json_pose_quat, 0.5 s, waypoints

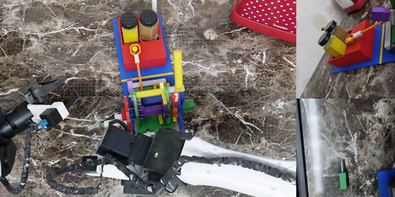R 113 41 95, 0 29 -96, 100 -3 -1, 21. L 302 194 123, 62 -76 -18, -62 -35 -70, 50. Camera 1 -2 853, 36 1 -93, 0 -100 -1
{"right": {"position": [0.113, 0.041, 0.095], "rotation": [0.105, -0.711, -0.688, -0.101], "gripper": 0.021}, "left": {"position": [0.302, 0.194, 0.123], "rotation": [0.030, 0.515, -0.570, 0.640], "gripper": 0.050}}

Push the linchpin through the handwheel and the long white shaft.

{"right": {"position": [0.110, 0.037, 0.081], "rotation": [0.091, -0.704, -0.698, -0.092]}, "left": {"position": [0.300, 0.199, 0.113], "rotation": [0.018, 0.529, -0.563, 0.635], "gripper": 0.051}}
